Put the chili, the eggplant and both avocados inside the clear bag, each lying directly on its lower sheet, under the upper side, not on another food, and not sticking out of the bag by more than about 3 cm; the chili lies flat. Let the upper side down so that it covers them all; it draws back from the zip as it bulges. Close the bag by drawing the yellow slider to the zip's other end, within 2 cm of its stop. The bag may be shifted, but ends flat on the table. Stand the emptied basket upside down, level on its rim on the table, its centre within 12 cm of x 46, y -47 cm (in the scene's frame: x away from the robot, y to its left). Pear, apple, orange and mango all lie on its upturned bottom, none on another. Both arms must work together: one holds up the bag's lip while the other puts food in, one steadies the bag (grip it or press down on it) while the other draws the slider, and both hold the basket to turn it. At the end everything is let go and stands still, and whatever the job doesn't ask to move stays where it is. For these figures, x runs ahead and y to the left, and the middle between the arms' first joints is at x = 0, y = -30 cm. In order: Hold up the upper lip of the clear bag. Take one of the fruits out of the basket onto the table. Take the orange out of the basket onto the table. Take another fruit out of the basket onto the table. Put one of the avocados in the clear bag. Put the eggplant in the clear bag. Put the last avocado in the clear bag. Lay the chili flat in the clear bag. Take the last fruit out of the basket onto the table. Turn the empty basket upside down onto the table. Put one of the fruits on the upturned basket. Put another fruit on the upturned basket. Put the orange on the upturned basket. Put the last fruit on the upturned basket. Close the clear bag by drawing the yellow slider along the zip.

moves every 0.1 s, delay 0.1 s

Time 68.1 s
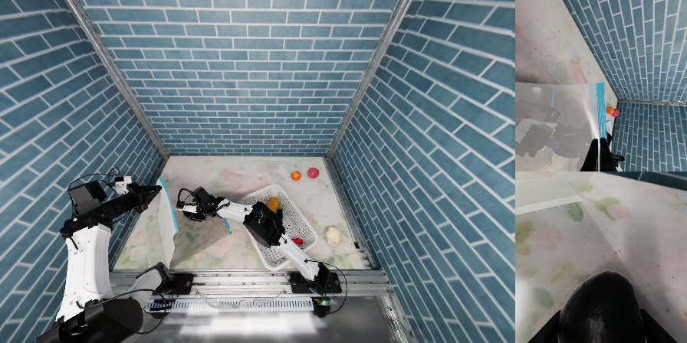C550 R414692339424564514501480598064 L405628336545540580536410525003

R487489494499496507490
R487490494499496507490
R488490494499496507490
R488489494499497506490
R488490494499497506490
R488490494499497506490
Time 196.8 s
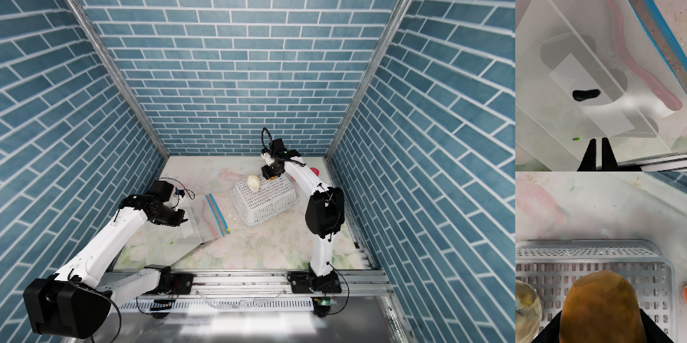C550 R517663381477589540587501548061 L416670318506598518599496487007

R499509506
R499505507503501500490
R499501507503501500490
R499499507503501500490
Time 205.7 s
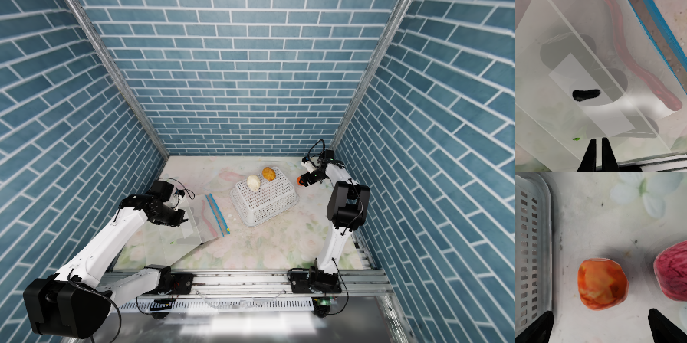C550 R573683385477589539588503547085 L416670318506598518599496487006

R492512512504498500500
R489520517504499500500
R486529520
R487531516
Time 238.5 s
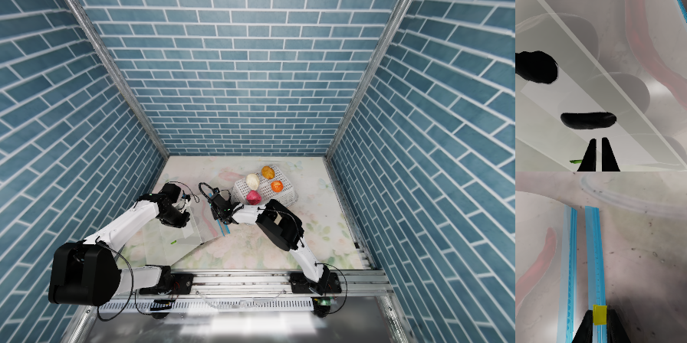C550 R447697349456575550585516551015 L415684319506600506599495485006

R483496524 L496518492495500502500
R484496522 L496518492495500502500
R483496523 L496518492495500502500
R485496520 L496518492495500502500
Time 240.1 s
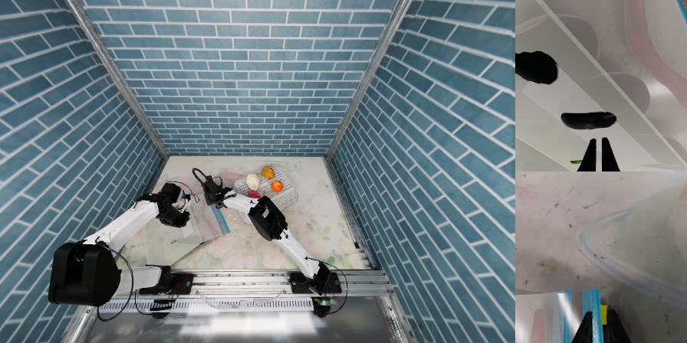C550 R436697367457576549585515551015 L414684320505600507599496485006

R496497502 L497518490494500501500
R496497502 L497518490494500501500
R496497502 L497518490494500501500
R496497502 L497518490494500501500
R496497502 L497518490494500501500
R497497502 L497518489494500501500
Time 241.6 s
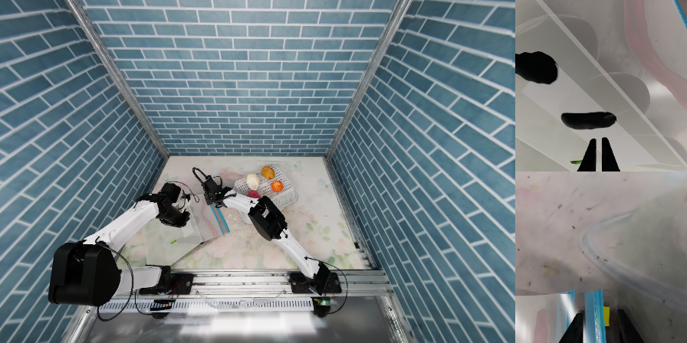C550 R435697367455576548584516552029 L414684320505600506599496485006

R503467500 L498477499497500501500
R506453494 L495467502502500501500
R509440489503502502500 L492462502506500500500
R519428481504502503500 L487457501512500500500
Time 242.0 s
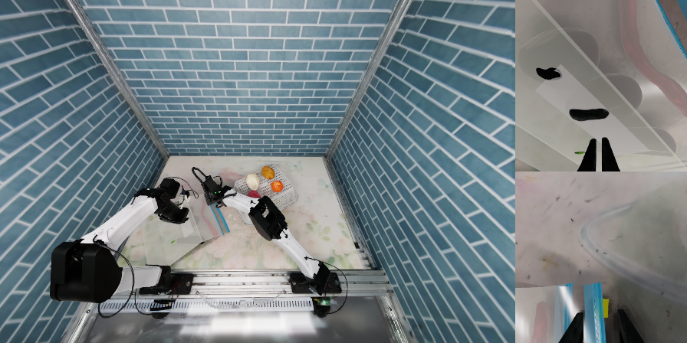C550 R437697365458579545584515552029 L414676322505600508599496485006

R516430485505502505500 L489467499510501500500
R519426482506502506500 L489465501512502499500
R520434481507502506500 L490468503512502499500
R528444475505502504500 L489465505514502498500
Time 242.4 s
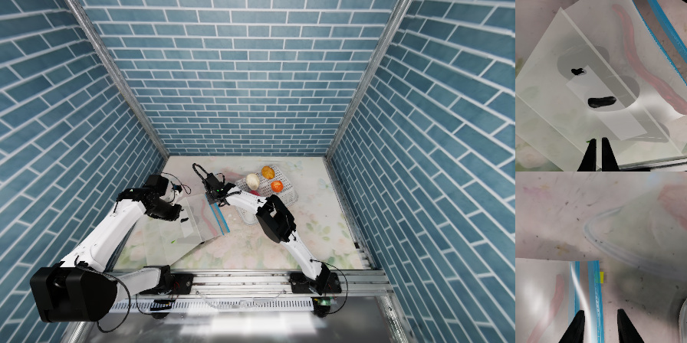C550 R443685360458579544584516551029 L410667323505598519599498486006

R529444475506502505500 L490463506516502498500
R517448486507502506500 L495473504512503498500
R518448487508502507500 L495474505512503498500
R521449485507502507500 L495472506512503498500
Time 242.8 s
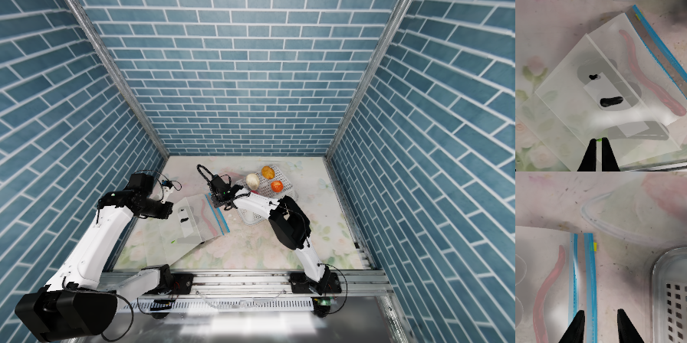C550 R452678352459580543584515552029 L407659324505595531599499486006

R528453479506502505500 L493467508515502498500
R520453485507502506500 L495470508514502499500
R517454488507502506500 L499479506510503499500
R516461488506502505500 L501487506506503499500
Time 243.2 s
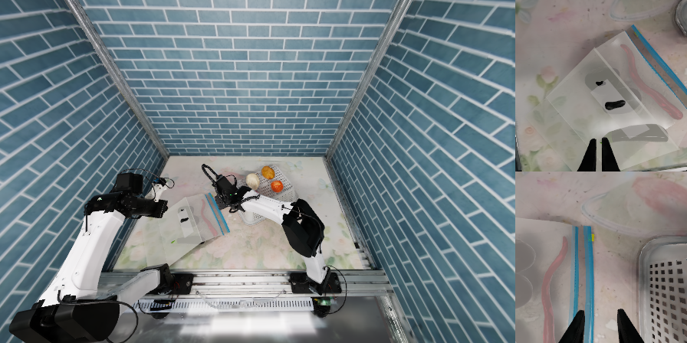C550 R458672347458579544584516552029 L404652325506591541599499486006

R517466487505502504500 L501491506504502499500
R516467488505502503500 L501491505504502499500
R514468490505502504500 L500492505504501499500
R512470491505502503500 L500492505504501499500
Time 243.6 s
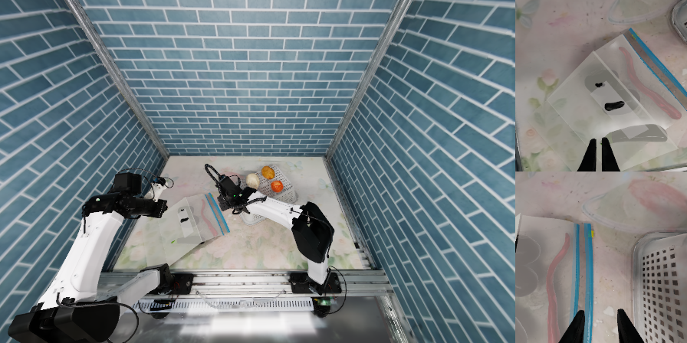C550 R462667344457578545584516552029 L404651325507591542599499485006

R512473492505502503500 L500492505504501500500
R511473492505502503500 L501492505504501500500
R512473492505502503500 L500492505504501500500
R512472492505502503500 L500492505504501500500
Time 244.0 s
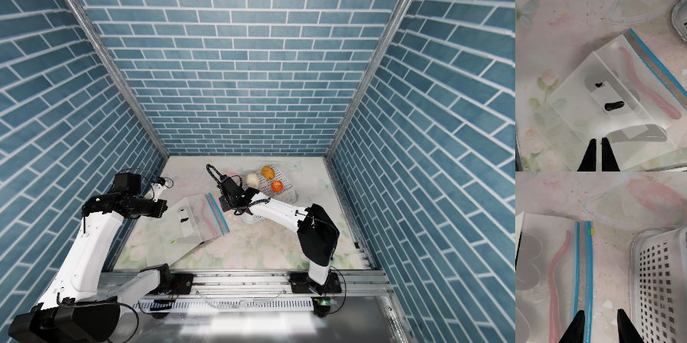C550 R464666342457578545584516552029 L404651325507591542599499485006

R510474494505502503500 L500492505504501500500
R508476496505502503500 L500492505504501500500
R506478497505502503500 L501492505504501500500
R506479497505502503500 L500493505503501500500
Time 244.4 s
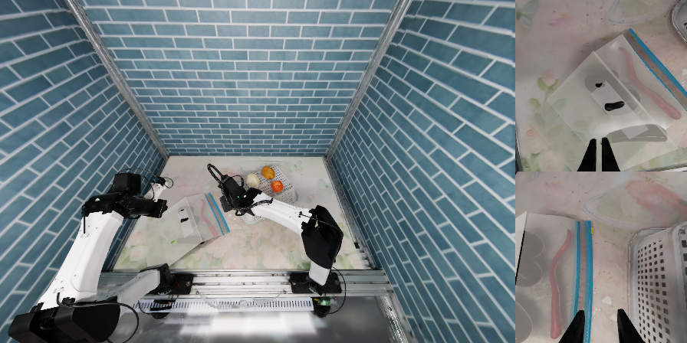C550 R466665341457578545584516552029 L404651325507591542599499485006

R505479498504502503500 L500494504503501499500
R504482499504502503500 L501495503
R504484499504502502500 L501496503
R504484500504502502500 L501497503
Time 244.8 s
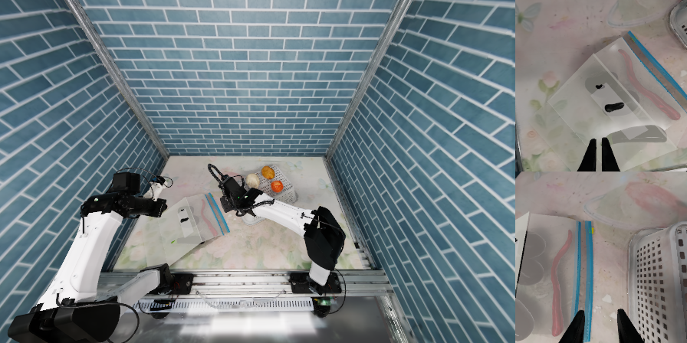C550 R466663340456578545584517552029 L404650325508590543599499484006

R504484500504502502500 L500497503
R504484500504502502500 L500497503
R504484500504502502500 L500497503
R504484500504502503500 L500497503
R503485499503502503500 L500497503
R501489500502501502500 L500497503
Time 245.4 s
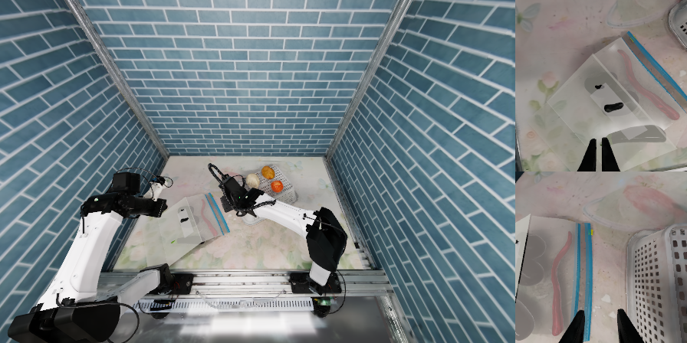C550 R467661340456577547584516552029 L404650325508590543599499484006

R500494501 L500497502
R499496501 L500497502
R499496501 L500498501
R499496501
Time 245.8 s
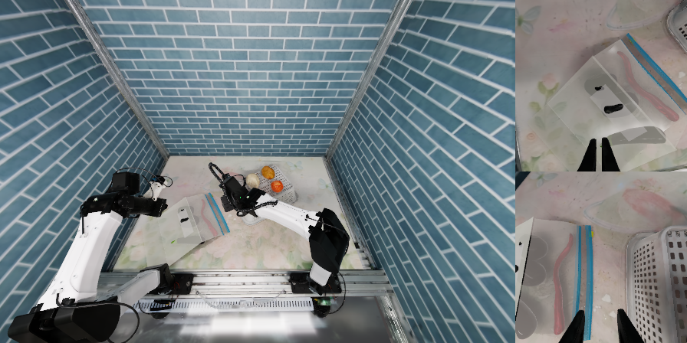C550 R467660340456576548584517552029 L405650326508589544599499484006

R499496501
R499496501
R499496501
R499496501
R500497501
R499496501
R499497500
R499497500501501501540 L500499500500500501540
R499497500501501501540 L500499500500500500540
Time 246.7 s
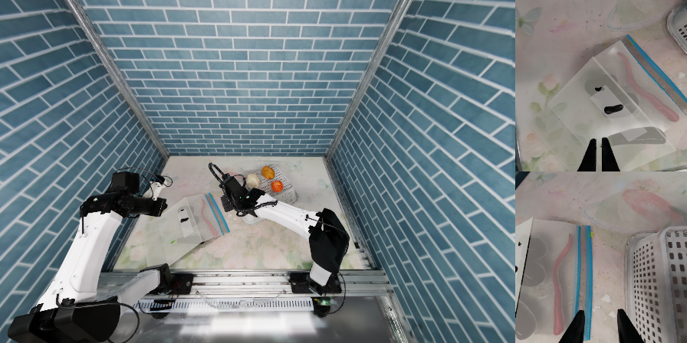C550 R467660340456576548584516551039 L404650326508589544599499484015

R499497501501500501531 L500500500500500500540
R500497501501500501511 L500500500500500500534
R500497501501500501506 L500500500500500500526
R500497501 L500500500500500500509
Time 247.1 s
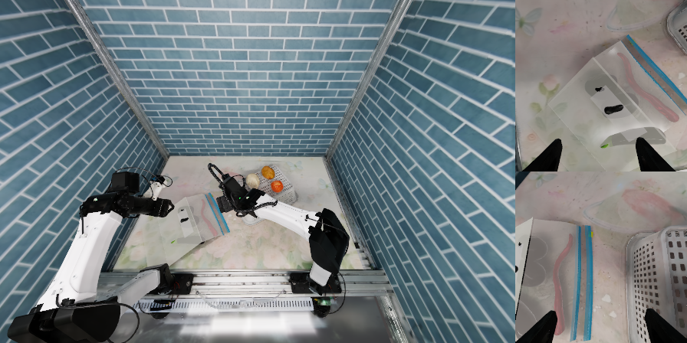C550 R467660340456576548584516551079 L404649326508589544599499484075

R500497502
R500497501
R500497501
R500497501
R500497501
R500497501
R500497501
R500498501
hold
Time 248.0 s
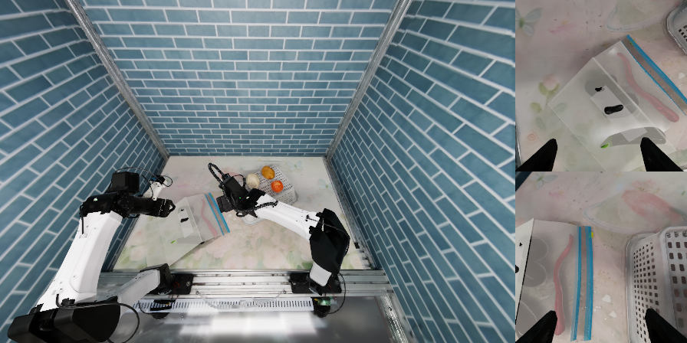C550 R467660340456575549584516551079 L404649326508589544599499484079

hold
hold
hold
hold
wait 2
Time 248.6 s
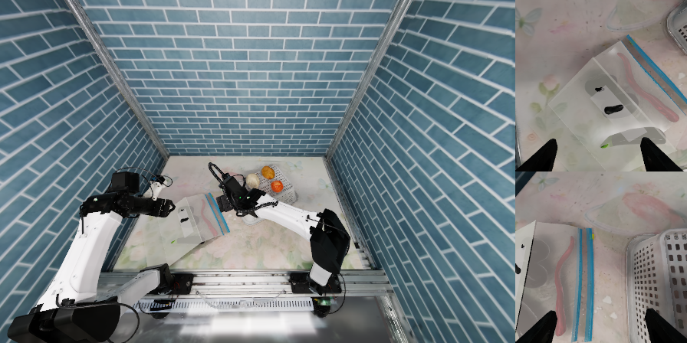C550 R467659340455575549584517551079 L404649326508589544599499484079

hold
hold
hold
hold
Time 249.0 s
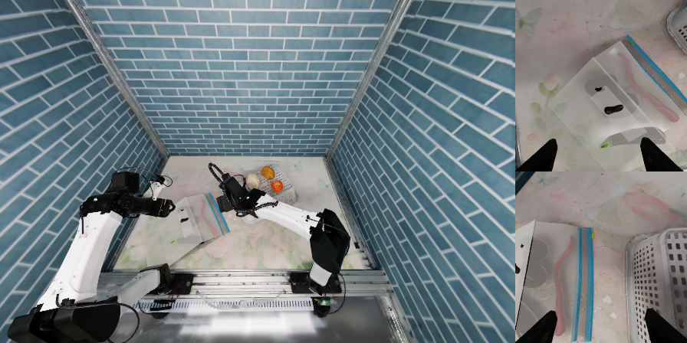C550 R467659340456575549584516551079 L404649326508589544599499484079

hold
hold
hold
hold
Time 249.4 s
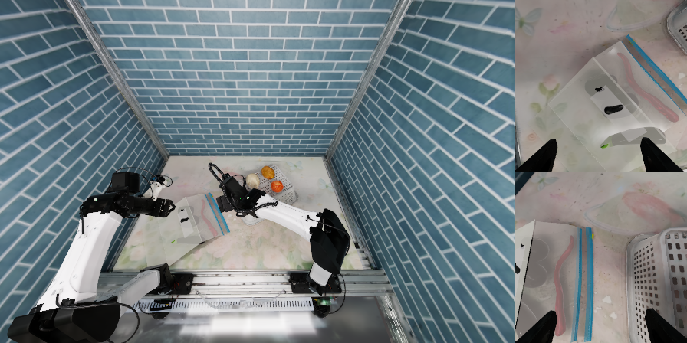C550 R467659340456575549584516551079 L404649326508589544599499484079

done
